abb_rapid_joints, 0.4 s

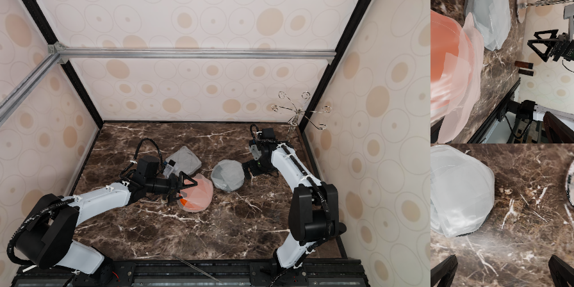R joints 7 97 75 -53 -2 -10, 360 -256 116, 25 8 -97, 30 -95 0, 98. L joints -28 88 43 3 46 -56, 267 22 136, 11 -88 -46, 4 -46 89, 99. Camera -114 -64 893, 63 -2 -78, 0 -100 2
T_ROB_R: MoveAbsJ [7.0,96.9,74.7,-52.9,-1.9,-10.1], vmax, fine, tool0;
T_ROB_R: g_MoveTo 98.4;
T_ROB_L: MoveAbsJ [-27.9,88.0,43.3,2.9,46.4,-55.7], vmax, fine, tool0;
T_ROB_L: g_MoveTo 99.2;

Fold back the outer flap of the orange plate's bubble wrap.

T_ROB_L: MoveAbsJ [-39.5,88.2,54.9,-2.0,36.4,-66.8], vmax, fine, tool0;
